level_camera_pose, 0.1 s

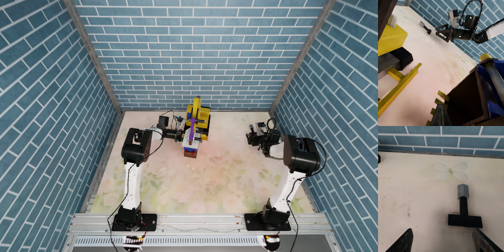R 421 826 621, -19 47 86, 98 3 20, 75. L 10 786 573, 98 20 -2, 11 -62 -78, 0. Camera 874, 1 77 64, 100 -1 0
R605706405481547586598503520075 L503697393598520498511438422000

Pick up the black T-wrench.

R613708408491545589600500510076
